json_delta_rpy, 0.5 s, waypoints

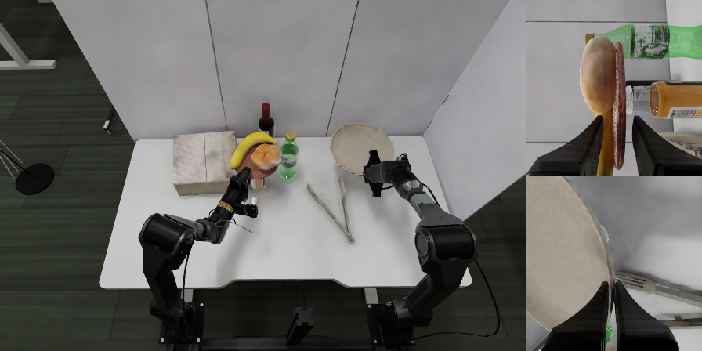R 431 -273 142, 49 4 -87, -87 -5 -49, 5. L 402 122 191, 91 -41 -4, -3 2 -100, 27. Camera -133 43 1054, 52 3 -85, 2 -100 -2

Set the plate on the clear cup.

{"right": {"position": {"x": 10.2, "y": -6.3, "z": 5.6}, "rotation": {"roll": -0.3, "pitch": -0.9, "yaw": -0.9}, "grip": 0.00}, "left": {"position": {"x": 0.1, "y": -0.1, "z": -0.1}, "grip": 0.28}}
